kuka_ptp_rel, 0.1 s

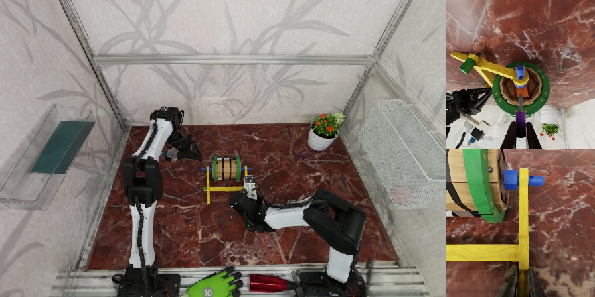R joints 54 108 48 9 41 39, 324 -45 28, 81 -1 -58, 0 -100 2, 10. L joints -6 134 128 -83 36 -97, 441 155 131, -6 -58 -81, 100 -2 -6, 10. Camera -124 66 885, 63 -1 -78, -1 -100 1

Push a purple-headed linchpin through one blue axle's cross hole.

R: GRIP(2.8)
L: PTP_REL {A1 0.10, A2 -0.08, A3 -1.54, A4 1.14, A5 0.80, A6 0.03}
L: GRIP(3.7)
